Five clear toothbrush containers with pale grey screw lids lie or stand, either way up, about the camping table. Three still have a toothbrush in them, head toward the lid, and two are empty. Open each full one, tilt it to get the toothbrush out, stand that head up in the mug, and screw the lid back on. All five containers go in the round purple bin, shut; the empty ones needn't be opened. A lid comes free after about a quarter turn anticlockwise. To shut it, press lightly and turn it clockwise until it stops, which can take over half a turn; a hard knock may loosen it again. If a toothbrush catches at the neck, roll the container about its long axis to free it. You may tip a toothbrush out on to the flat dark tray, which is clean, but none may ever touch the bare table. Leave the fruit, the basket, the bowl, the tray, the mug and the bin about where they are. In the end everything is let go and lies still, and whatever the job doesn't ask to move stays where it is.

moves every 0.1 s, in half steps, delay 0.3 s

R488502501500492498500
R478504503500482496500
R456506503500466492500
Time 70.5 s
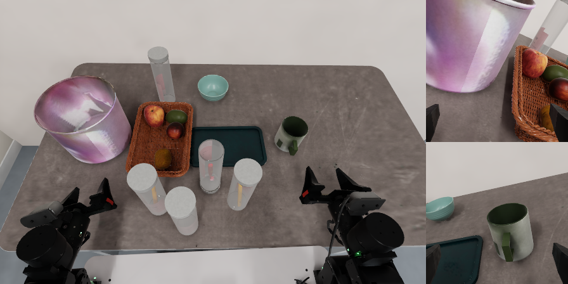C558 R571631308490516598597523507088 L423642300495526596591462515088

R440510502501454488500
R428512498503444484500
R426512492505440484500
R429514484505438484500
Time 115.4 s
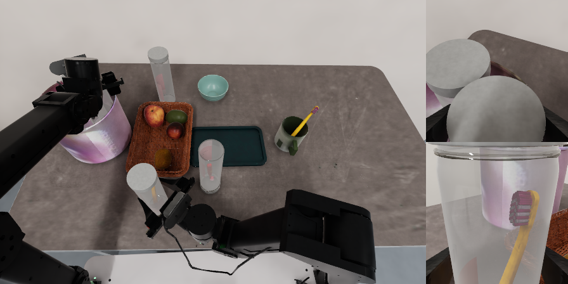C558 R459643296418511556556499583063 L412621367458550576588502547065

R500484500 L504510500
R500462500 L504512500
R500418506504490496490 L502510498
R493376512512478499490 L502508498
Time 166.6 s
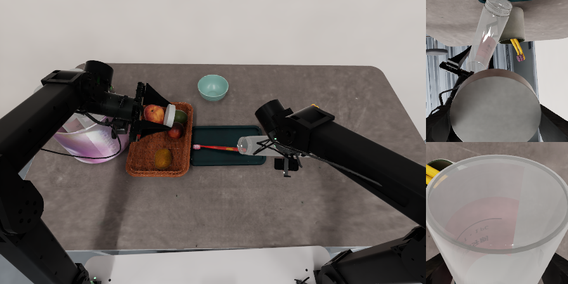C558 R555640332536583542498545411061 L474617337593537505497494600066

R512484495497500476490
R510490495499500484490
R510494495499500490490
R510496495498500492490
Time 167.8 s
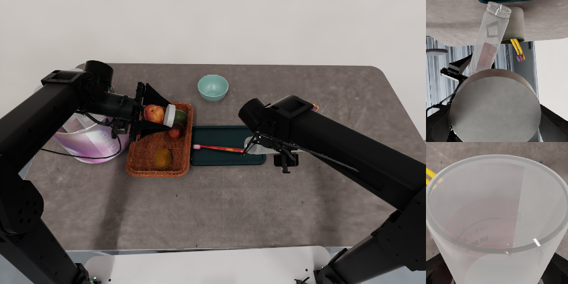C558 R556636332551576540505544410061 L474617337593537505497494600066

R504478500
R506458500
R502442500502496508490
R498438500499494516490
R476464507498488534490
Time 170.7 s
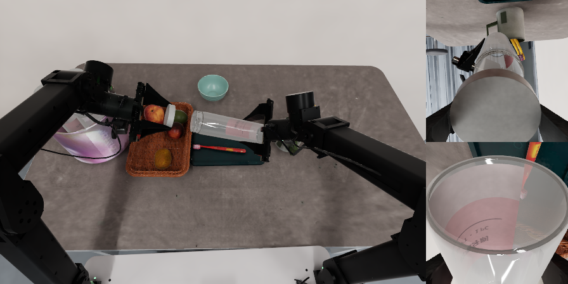C558 R523638342428560536491543410061 L474617337593537505497494600066

hold
hold
hold
L518506503500500498506
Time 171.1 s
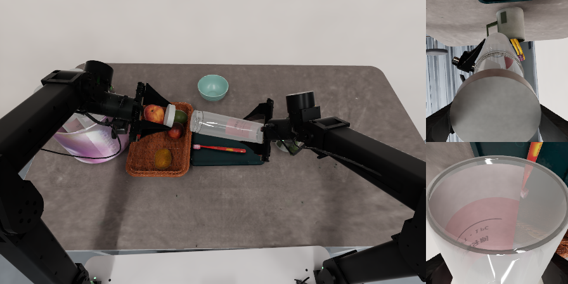C558 R523637342428559536491543410061 L474617337593537505497494600066

L534514504
L552520507
L558522509
L551520511
L544518509
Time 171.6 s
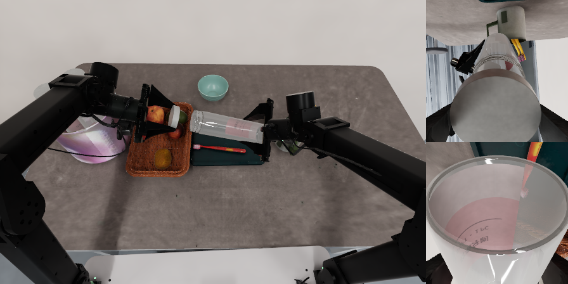C558 R522637342428559536491543410061 L480619337593535504498494600066

L532514508
L528514508
L522512505
L518512505
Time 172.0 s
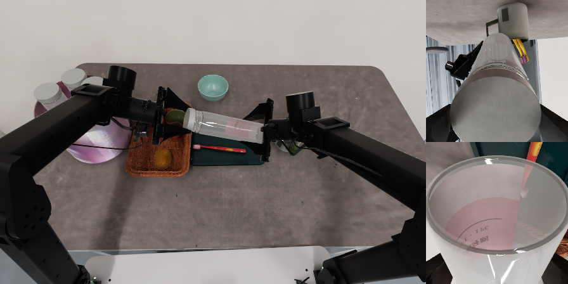C558 R522637342428559536491543410061 L488622338593535504498493600066

L512508501522506501500
L508506498542514502500
R496498500 L506506496582530507500
R496498500 L502504496612540509500
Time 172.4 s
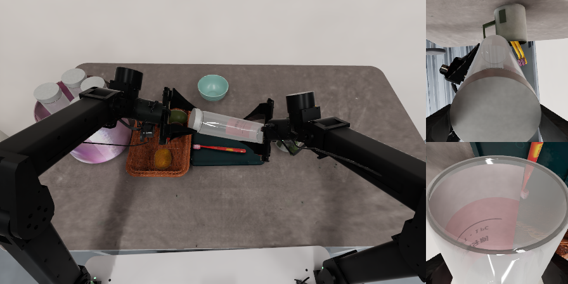C558 R523638342429560536490543410061 L491623339593535505498491600066

R496498500 L502504496630548512500
R496498500 L502506496634548512500
R496498500 L502506498636548512500
L502506500636548512500
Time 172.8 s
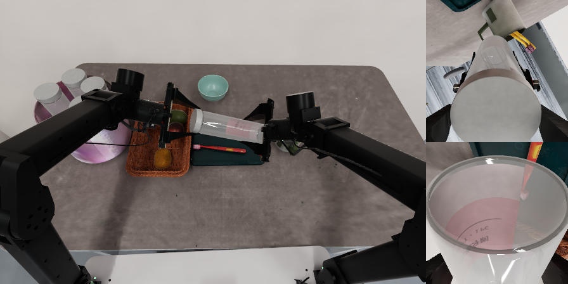C558 R523638342429560536490543410061 L491624338593536505519438576066

L502506500638550512500
L502506500638550512500
L502506500618542511500
L504506502598534508500
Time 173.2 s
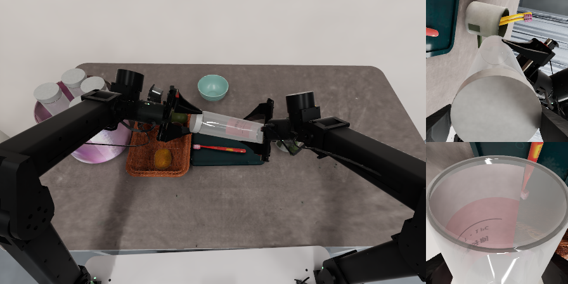C558 R523638342428560536490543410061 L491625338593536506536407501066

L502504504556518505500
R500504492492500502490 L502500504526508502500
R500504492492500502490 L504498504512502501500
R500504494494500502490 L504498504512502501500
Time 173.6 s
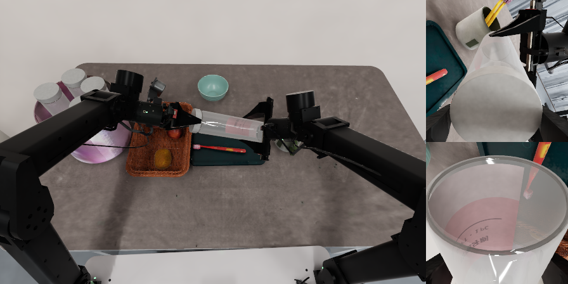C558 R522637343428559537492546412061 L490626338593536507534421449066

R500504496 L504498506514502501500
L504498506514502501500
L504498506514502501500
L504498506514502501500
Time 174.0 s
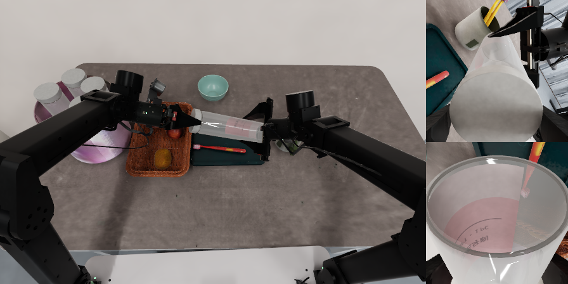C558 R522637342428559536491543410061 L490626338593536506534421449066

L504498506512502501500
L504498504512502501500
L502498504510502501500
hold
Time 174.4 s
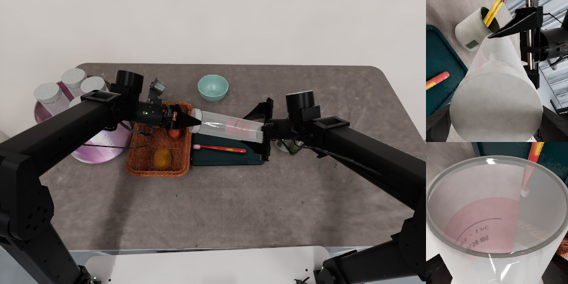C558 R522637342428559536491543410061 L490626338593536507534422448066

hold
hold
hold
L500500500498498500522
